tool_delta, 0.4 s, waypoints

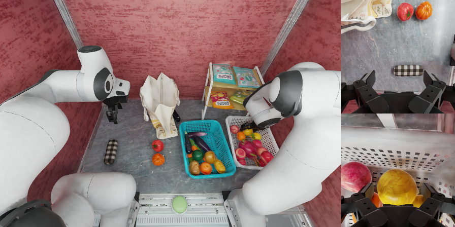R 531 825 541, -11 98 19, 99 11 3, 84. L -243 552 445, 1 100 1, 3 1 -100, 85. Camera 870, 1 77 64, 100 -1 0

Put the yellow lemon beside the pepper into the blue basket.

R499501502500500500496
